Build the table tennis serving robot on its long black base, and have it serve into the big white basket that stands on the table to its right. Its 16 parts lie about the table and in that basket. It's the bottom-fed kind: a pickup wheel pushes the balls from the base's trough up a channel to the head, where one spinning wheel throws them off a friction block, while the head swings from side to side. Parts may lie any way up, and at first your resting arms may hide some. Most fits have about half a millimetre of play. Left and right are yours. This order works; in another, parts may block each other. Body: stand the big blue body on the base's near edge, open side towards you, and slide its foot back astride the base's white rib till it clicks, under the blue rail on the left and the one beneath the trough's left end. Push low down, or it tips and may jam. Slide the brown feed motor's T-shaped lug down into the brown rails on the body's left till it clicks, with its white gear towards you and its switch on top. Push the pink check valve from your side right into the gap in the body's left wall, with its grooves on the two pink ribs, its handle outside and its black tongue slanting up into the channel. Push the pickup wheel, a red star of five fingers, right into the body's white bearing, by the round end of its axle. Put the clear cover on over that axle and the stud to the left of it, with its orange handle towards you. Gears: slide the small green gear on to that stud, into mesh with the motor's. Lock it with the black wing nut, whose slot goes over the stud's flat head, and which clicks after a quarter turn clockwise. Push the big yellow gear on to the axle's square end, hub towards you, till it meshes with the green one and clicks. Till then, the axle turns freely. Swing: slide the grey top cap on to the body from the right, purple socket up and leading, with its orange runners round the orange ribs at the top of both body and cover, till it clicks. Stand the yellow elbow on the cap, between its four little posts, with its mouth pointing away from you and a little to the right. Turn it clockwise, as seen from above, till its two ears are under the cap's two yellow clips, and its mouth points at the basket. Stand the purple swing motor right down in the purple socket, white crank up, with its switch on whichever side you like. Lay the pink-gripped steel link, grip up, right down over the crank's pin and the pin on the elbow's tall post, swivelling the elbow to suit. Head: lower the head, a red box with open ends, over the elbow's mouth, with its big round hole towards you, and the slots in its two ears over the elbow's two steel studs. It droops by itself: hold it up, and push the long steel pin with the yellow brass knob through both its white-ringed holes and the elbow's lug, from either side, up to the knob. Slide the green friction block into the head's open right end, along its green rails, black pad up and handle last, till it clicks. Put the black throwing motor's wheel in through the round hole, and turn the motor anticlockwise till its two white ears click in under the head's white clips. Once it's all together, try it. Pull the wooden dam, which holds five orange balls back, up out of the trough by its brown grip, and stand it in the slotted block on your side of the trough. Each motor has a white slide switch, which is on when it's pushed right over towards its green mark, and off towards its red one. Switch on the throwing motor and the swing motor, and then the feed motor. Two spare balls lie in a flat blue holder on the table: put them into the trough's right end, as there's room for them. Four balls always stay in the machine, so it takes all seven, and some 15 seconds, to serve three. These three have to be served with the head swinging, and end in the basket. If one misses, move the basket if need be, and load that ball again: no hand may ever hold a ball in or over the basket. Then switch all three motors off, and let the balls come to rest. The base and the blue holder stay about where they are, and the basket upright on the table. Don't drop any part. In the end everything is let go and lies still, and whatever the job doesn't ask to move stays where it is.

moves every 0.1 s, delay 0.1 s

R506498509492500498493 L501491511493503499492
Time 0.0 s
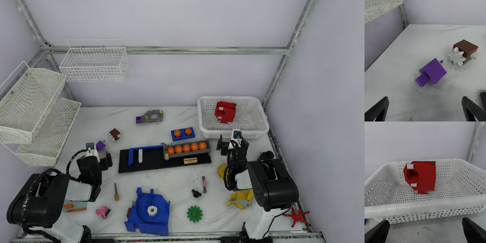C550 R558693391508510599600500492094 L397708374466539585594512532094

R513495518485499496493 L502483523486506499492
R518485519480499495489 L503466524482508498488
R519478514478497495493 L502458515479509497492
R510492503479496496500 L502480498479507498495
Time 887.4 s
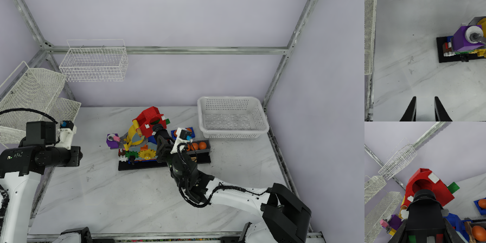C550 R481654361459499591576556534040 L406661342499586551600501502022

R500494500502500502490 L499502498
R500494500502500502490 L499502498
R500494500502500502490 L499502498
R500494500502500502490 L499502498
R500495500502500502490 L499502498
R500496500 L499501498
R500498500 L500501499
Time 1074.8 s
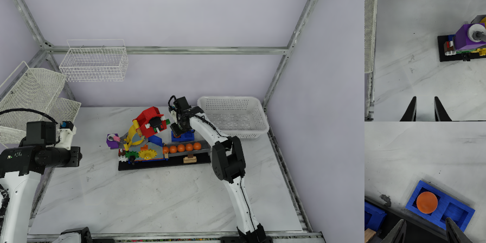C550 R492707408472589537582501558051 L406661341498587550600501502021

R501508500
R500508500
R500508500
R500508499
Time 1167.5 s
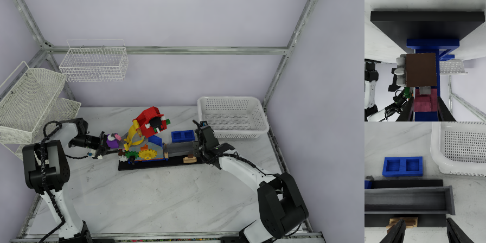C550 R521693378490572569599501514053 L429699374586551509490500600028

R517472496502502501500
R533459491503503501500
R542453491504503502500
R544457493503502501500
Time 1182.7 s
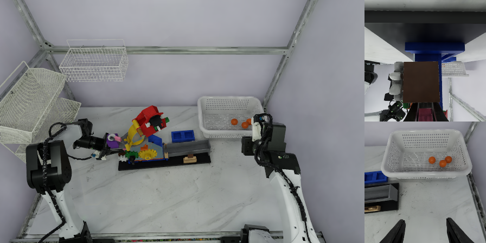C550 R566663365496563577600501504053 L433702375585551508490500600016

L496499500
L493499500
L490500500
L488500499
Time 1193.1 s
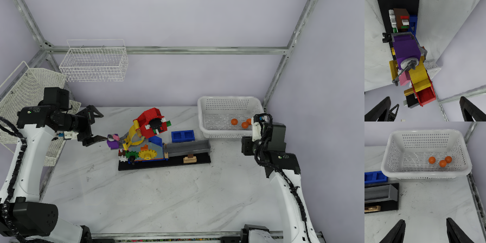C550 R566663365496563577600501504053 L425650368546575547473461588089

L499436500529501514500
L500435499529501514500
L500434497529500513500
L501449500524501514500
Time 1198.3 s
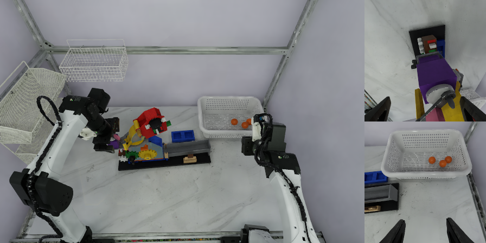C550 R566663365496563577600501504053 L432669363518597515504484599089

L500496500
L500496500
L500497500
L500497500
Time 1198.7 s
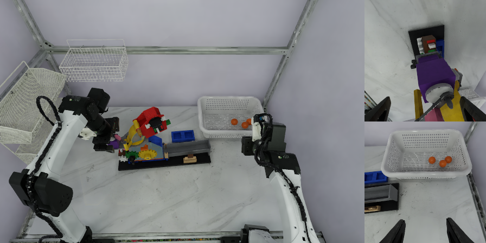C550 R566663365496563577600501504053 L432669363518597515504484599089

L500497500
L500497499
L500497499
L500497499
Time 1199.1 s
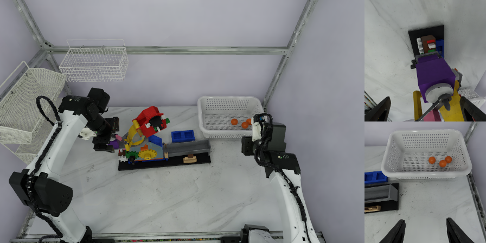C550 R566663365496563577600501504053 L432669363518597515504484599089

L500497499
L500497499
L500497499
L500498500
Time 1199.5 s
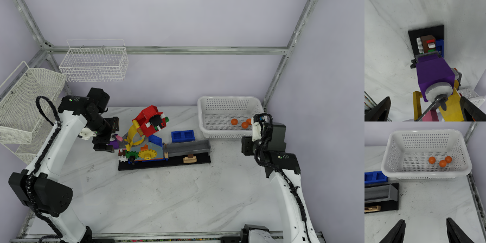C550 R566663365496563577600501504053 L432669363518597516503483599089

hold
hold
hold
hold
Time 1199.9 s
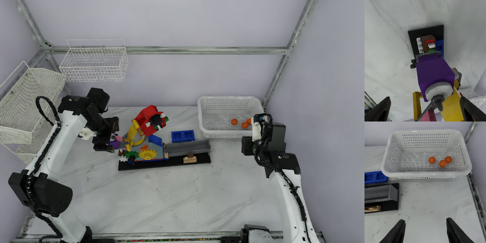C550 R566663365496563577600501504053 L432669363518597516503483599089

hold
hold
hold
hold
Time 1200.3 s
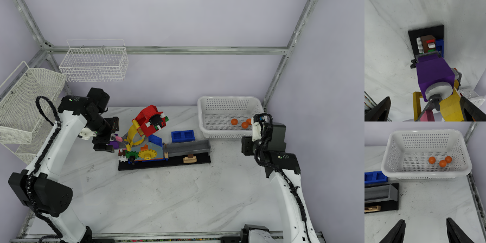C550 R566663365496563577600501504053 L432669363518597516503483599089

hold
hold
hold
hold
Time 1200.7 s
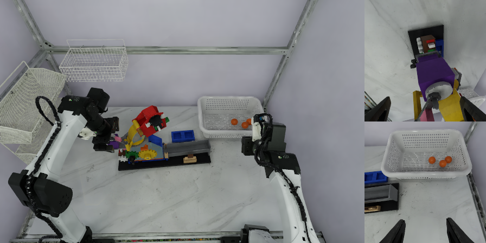C550 R566663365496563577600501504053 L432669363518597516503483598089

hold
hold
hold
hold
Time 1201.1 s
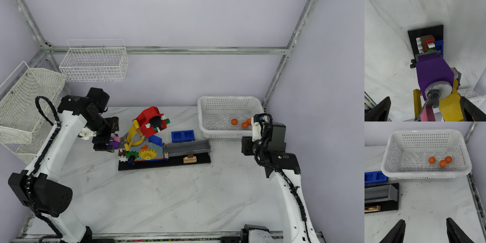C550 R566663365496563577600501504053 L432668363518597516503483598089

hold
hold
hold
hold
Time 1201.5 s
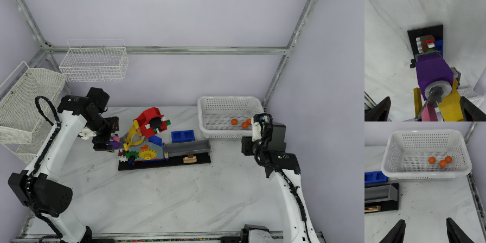C550 R566663365496563577600501504053 L432668363518597516503483598089

hold
hold
hold
hold
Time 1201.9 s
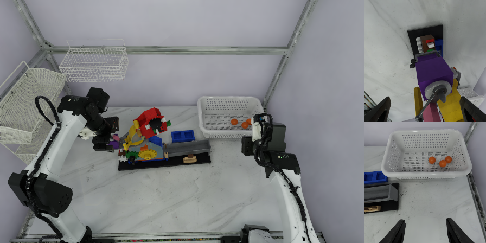C550 R566663365496563577600501504053 L432668363518597516503483598089

hold
hold
hold
hold
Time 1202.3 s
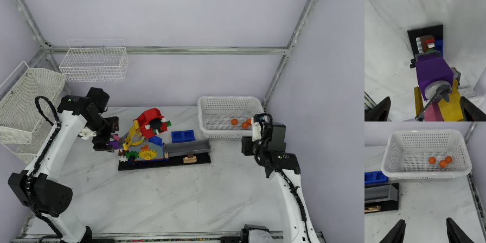C550 R566663365496563577600501504053 L432668363518597516503483598089

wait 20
L501506501
L502511502
L502511502
L502514503
L502515504
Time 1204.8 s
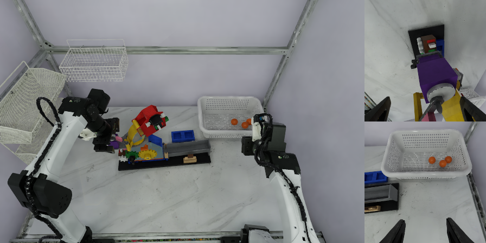C550 R566663365496563577600501504053 L432670363518597516504483598089

L502516504
L502512504
L502510505
L502511504
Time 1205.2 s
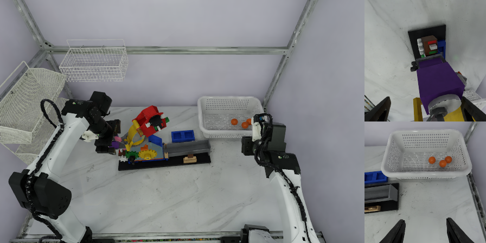C550 R566663365496563577600501504053 L433673364518597516504483598089

L502513503
L502514503
L501510503
L501507503
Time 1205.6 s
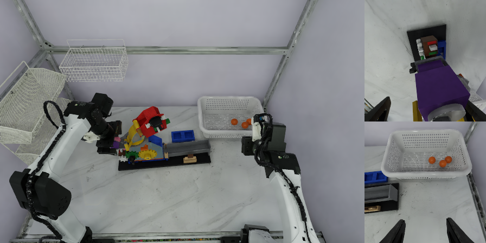C550 R566663365496563577600501504053 L433675364518597516504483599089

L500505502
L500505501
L500505501
L500505501
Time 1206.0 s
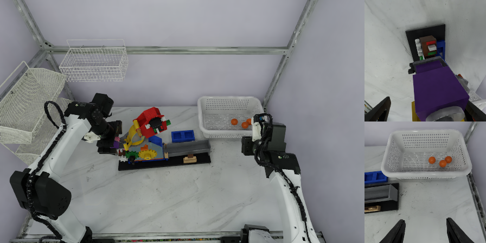C550 R566663365496563577600501504053 L433675365519597517504482598089

L500505501
L500505501
L500505501
L500505501
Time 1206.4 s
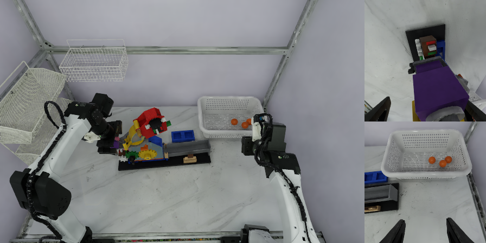C550 R566663365496563577600501504053 L433675365519597517504482598089

L500505500
L500504500
L500502500
hold
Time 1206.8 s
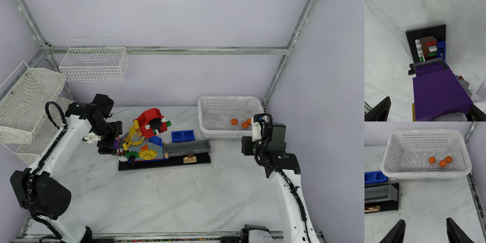C550 R566663365496563577600501504053 L433676365518597516503483598089

L497501500
L494501499
L491501499
L490501498
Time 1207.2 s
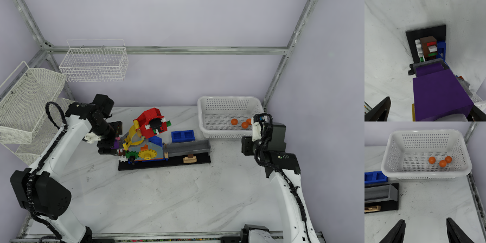C550 R566663365496563577600501504053 L433677364518597516503483598089

L487500499
L487500499
L486501498
L485502497
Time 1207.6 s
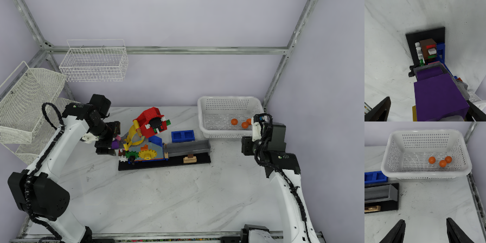C550 R566663365496563577600501504053 L431676365519597517504482598089

L484502497
L484502497
L487502497
L489503497498499502500
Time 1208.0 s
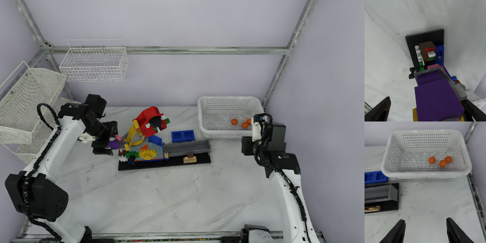C550 R566663365496563577600501504053 L429676365520596518505481598089

L489504497497498503500
L490504497497498503500
L493504497497498503500
L496504497497498502500
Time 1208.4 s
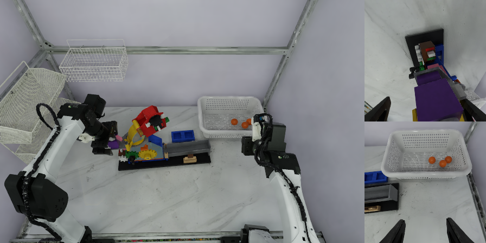C550 R566663365496563577600501504053 L429676365520596518505481598089

L498504498497498503500
L501504498498498503500
L502504499498498503500
L501503499498498502500
